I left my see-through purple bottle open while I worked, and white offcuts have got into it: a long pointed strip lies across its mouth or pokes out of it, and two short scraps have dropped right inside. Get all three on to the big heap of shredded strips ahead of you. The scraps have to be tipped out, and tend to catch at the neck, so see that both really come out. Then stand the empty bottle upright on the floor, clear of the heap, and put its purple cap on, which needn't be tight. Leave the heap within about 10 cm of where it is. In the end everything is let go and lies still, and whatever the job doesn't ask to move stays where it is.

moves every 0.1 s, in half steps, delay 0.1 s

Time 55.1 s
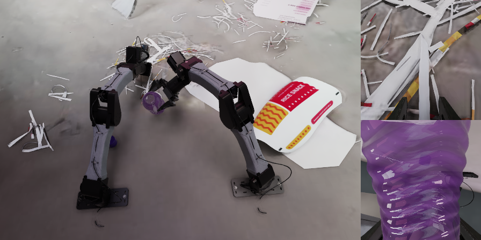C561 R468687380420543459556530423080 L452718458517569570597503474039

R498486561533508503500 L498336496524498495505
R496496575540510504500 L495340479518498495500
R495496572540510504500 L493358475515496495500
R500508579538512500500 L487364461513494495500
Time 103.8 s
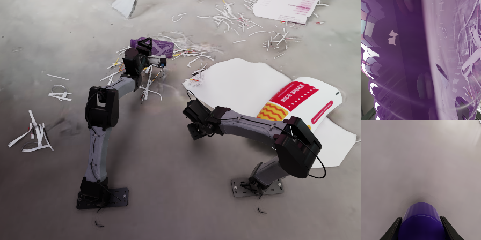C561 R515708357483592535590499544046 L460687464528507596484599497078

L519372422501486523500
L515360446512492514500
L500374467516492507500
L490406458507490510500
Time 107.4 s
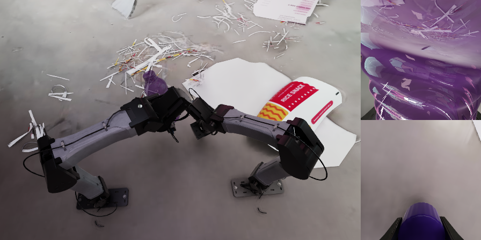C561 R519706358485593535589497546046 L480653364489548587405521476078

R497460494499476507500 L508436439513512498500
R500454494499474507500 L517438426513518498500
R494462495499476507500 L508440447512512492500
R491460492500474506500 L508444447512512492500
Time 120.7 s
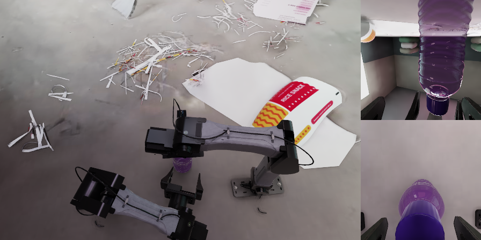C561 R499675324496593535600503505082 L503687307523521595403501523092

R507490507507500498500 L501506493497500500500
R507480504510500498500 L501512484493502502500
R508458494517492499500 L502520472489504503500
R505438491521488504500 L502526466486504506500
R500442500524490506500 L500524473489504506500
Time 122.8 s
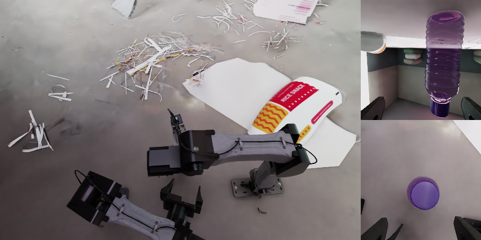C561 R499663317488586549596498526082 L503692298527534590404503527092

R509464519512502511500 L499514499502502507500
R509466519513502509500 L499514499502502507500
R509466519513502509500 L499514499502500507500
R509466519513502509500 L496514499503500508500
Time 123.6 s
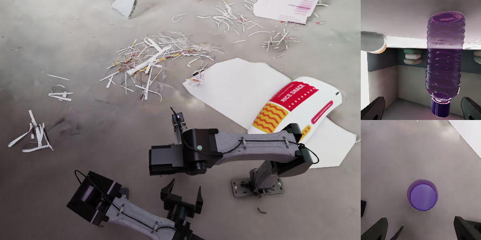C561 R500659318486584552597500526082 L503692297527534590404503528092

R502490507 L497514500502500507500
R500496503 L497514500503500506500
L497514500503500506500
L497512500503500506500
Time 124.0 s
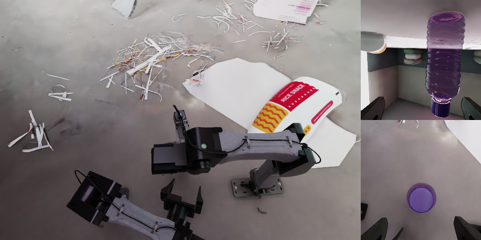C561 R500658319485583554597501526082 L503692297527534590404503528092

L497514500504500507500
L497512500503500506500
L499512499503500506500
L497514500503500506500
L499514499503500506500
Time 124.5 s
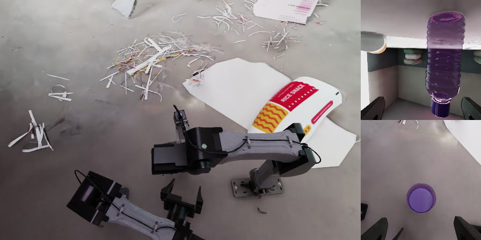C561 R500658319485582554597500526082 L503692297527534590404503528092

L497514500503500506500
L497512500503500506500
L497512500504500507500
L497514500503500508500
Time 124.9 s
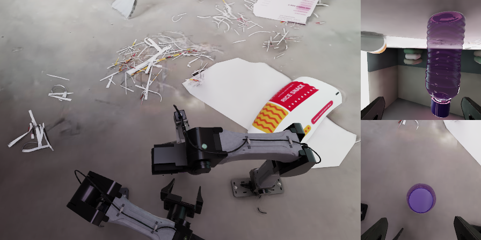C561 R500658319485582555597501526082 L503692297527534590404503528092

L499514499503500506500
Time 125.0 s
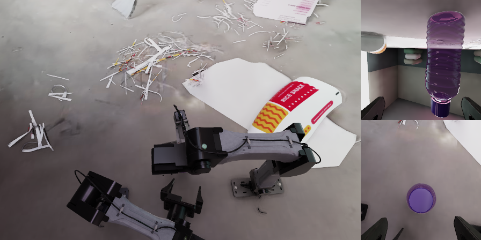C561 R500658319485582555597501526082 L503692297527534590404503528092

done
